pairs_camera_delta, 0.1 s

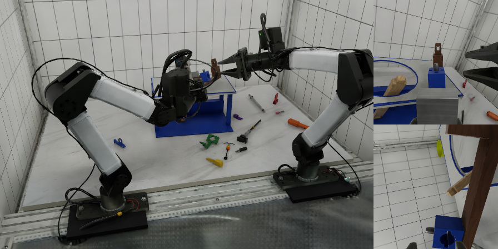R 123 -197 1168, -90 8 44, 24 91 33, 31. L 33 -134 1084, 30 -48 82, 91 -10 -39, 24. Camera 685, 0 -87 -49

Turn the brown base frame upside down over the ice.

R: position x=+5 y=+12 z=+18 rotation rx=-1.5 ry=+7.2 rz=+4.4 grip=+9 | L: position x=+2 y=+6 z=+3 rotation rx=-0.8 ry=-0.6 rz=+1.2 grip=-24
